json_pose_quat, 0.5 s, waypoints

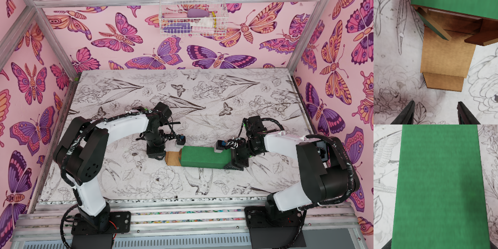R 221 -161 30, 8 59 -81, 99 -11 2, 67. L 258 103 37, -4 -13 -99, -100 -4 4, 51. Camera -156 9 877, 54 -2 -84, -4 -100 0
{"right": {"position": [0.221, -0.161, 0.030], "rotation": [0.202, -0.705, -0.638, -0.236], "gripper": 0.067}, "left": {"position": [0.258, 0.103, 0.037], "rotation": [0.059, 0.719, -0.692, 0.030], "gripper": 0.051}}

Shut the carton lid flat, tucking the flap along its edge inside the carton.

{"right": {"rotation": [0.201, -0.706, -0.637, -0.237], "gripper": 0.063}, "left": {"position": [0.252, 0.108, 0.036], "rotation": [0.174, 0.833, -0.525, 0.017], "gripper": 0.003}}
